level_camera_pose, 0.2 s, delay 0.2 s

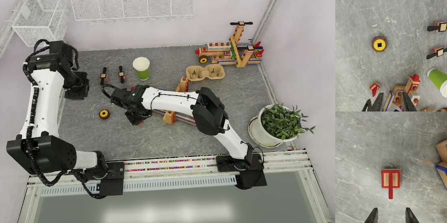R -147 767 374, -14 97 19, 79 -1 61, 33. L -341 609 413, -4 96 27, 5 -27 96, 20. Camera 844, -2 88 47, 100 2 0
R463692344486597519579499561033 L415652353496596527505473596020

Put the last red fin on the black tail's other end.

R462698345486597518579501561032 L415652353496596527505473596022
